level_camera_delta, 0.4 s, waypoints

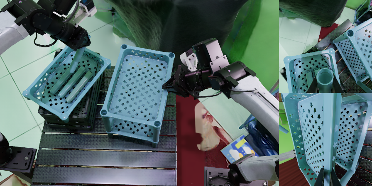R 89 777 435, -70 69 18, 67 73 -15, 11. L -169 724 571, 40 86 31, 75 -11 -66, 20. Camera 988, 0 88 47, 100 0 0

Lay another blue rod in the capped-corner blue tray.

R512525490490503491489 L418588501462491538480
